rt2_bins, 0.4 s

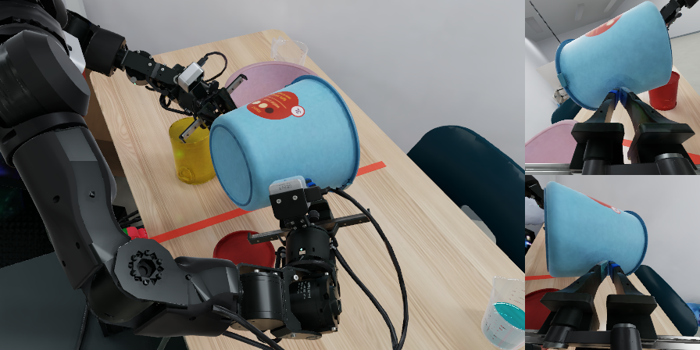R 309 -194 245, 44 90 0, 84 -41 35, 0. L 285 -5 218, 33 -94 6, -87 -32 -38, 0. Camera 54 -620 746, 29 65 -70, 92 -40 0

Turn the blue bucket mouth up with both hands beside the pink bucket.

0 127 129 134 82 64 161 255 131 131 133 166 65 108 255
